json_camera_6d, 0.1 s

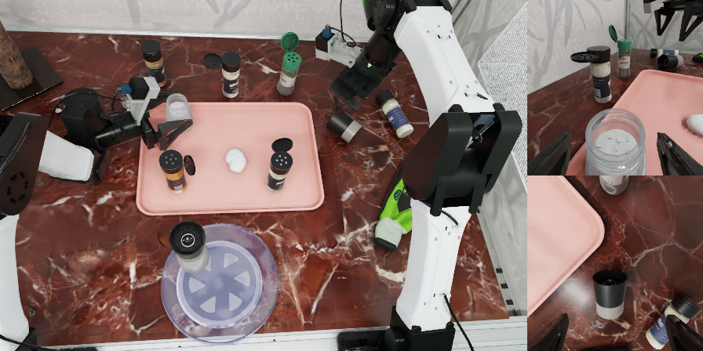R 178 -169 770, -17 32 93, 63 -69 36, 90. L -180 -139 777, 84 -39 38, 52 79 -33, 78. Camera 711, 10 -44 -89
{"right": {"position": [0.178, -0.169, 0.770], "rotation": [-0.756, -0.649, 0.086, 0.631, -0.689, 0.356], "gripper": 0.090}, "left": {"position": [-0.180, -0.139, 0.777], "rotation": [0.176, -0.475, -0.862, 0.518, 0.789, -0.330], "gripper": 0.078}}

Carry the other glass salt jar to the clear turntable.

{"right": {"position": [0.182, -0.151, 0.785], "rotation": [-0.770, -0.608, 0.195, 0.633, -0.688, 0.354], "gripper": 0.090}, "left": {"position": [-0.180, -0.139, 0.777], "rotation": [0.176, -0.476, -0.862, 0.518, 0.789, -0.330], "gripper": 0.078}}
